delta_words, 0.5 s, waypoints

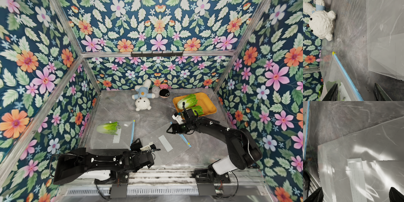R 133 804 387, -67 73 10, 73 63 28, 83. L -92 807 309, 3 49 87, 27 83 -48, 48. Camera 890, -1 77 64, 100 1 0

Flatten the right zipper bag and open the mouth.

R right 0 tipaway 0 open 1 L right 80 down 17 away 20 tipnear 23 cw 14 tipright 10 open 1
